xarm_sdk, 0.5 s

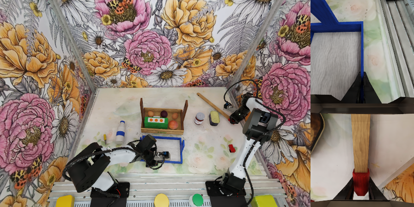R 409 -490 18, 6 2 -100, 57 -82 2, 30. L 140 35 20, -5 -64 -77, -100 8 0, 5. Camera -126 71 889, 63 -1 -78, -1 -100 0
right.set_servo_cartesian([409.4, -490.3, 18.4, 178.9, -3.2, 34.8])
right.set_gripper_position(273)
left.set_servo_cartesian([139.7, 35.2, 20.0, -179.9, -40.0, -94.5])
left.set_gripper_position(44)

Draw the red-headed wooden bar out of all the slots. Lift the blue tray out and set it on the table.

right.set_servo_cartesian([408.3, -488.3, 18.1, 179.9, -2.9, 34.6])
right.set_gripper_position(0)
left.set_gripper_position(0)
